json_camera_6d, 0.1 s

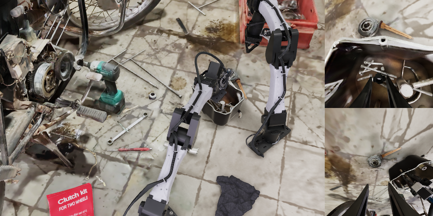R 379 -268 1619, -11 66 75, -14 73 -66, 38. L 238 -67 1627, 31 9 94, 70 66 -30, 27. Camera 1261, 0 -65 -76
{"right": {"position": [0.379, -0.268, 1.619], "rotation": [0.985, 0.174, -0.015, -0.140, 0.734, -0.665], "gripper": 0.038}, "left": {"position": [0.238, -0.067, 1.627], "rotation": [0.647, -0.750, -0.141, 0.695, 0.655, -0.296], "gripper": 0.027}}

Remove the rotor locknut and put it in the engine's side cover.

{"right": {"position": [0.379, -0.269, 1.619], "rotation": [0.985, 0.174, -0.014, -0.140, 0.734, -0.664], "gripper": 0.039}, "left": {"position": [0.238, -0.068, 1.637], "rotation": [0.623, -0.771, -0.128, 0.728, 0.632, -0.265], "gripper": 0.025}}
